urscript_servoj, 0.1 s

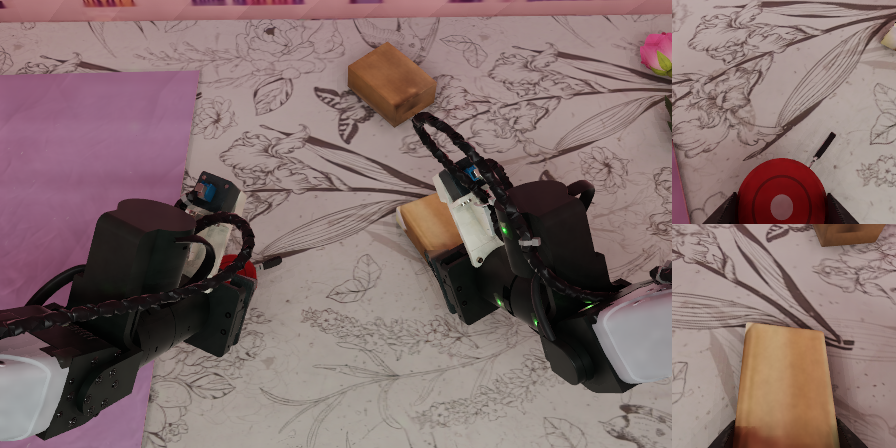R joints 29 109 41 30 -2 -3, 388 -85 25, 67 40 -62, 52 -85 1, 53. L joints -28 88 33 9 -3 -2, 333 139 61, 65 -28 -71, -41 -91 -1, 50. Camera -3 -1 703, 53 5 -85, 2 -100 -4
servoj([0.5039, 1.9061, 0.7225, 0.5166, -0.0312, -0.0455]) # right
rq_move(108) # right
servoj([-0.4824, 1.5278, 0.5811, 0.1583, -0.0580, -0.0341]) # left
rq_move(116) # left

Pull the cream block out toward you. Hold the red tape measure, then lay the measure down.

servoj([0.7159, 1.8799, 0.6866, 0.4907, 0.1872, 0.1482]) # right
rq_move(138) # right
servoj([-0.3698, 1.6131, 0.6860, 0.1407, 0.2864, 0.2918]) # left
rq_move(230) # left
